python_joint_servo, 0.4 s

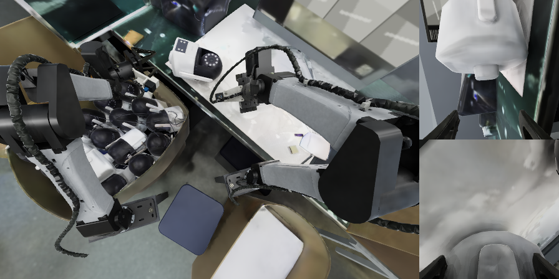R joints -3 82 45 -25 9 -93, 323 -277 67, 44 -19 -88, 89 -1 45, 93. L joints -6 136 78 40 59 105, 525 30 74, 40 -90 -16, -8 14 -99, 68. Camera 56 -6 558, 23 -18 -96, -26 -96 12
right.servo_j([-0.061, 1.436, 0.782, -0.440, 0.162, -1.617])
right.gripper.move(0.093)
left.servo_j([-0.100, 2.378, 1.358, 0.697, 1.027, 1.836])
left.gripper.move(0.068)

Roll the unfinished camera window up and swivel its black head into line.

right.servo_j([-0.003, 1.252, 0.978, -0.831, 0.163, -1.403])
